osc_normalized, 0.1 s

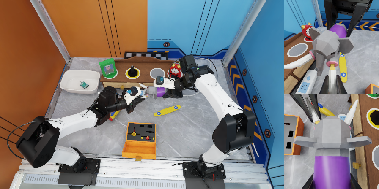R 327 -107 208, 13 60 -79, 99 0 17, 47. L 295 4 194, 45 -85 -27, -89 -43 -14, 12. Camera -134 -26 905, 54 4 -84, 4 -100 -2

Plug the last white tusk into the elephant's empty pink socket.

[-0.006, 0.009, 0.001, 0.005, 0.008, 0.006, 1.00, 0.001, -0.008, 0.011, -0.002, -0.007, -0.005, 1.00]
